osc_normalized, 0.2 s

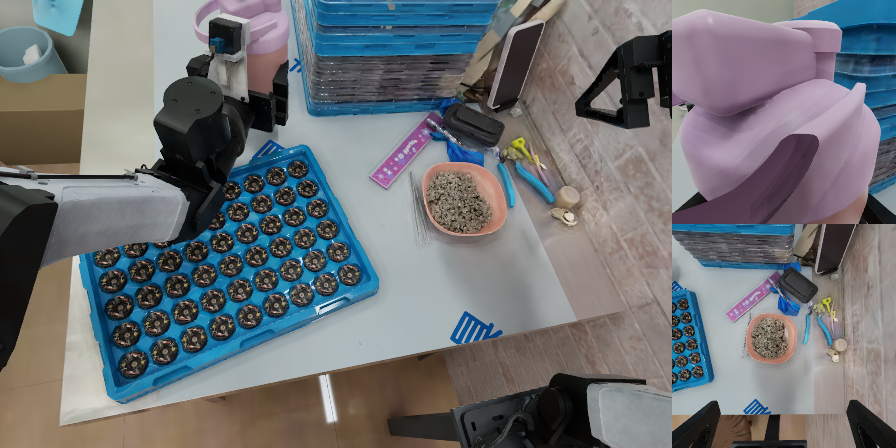R 272 -353 308, 47 0 -88, -1 -100 0, 95. L 522 -16 160, 91 -41 0, -41 -91 -1, 82. Camera 65 6 566, 42 -18 -89, -20 -97 10

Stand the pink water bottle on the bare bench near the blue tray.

[0.000, 0.000, 0.000, 0.000, 0.000, 0.000, -1.00, -0.001, -0.004, -0.002, -0.005, 0.003, 0.002, -0.37]
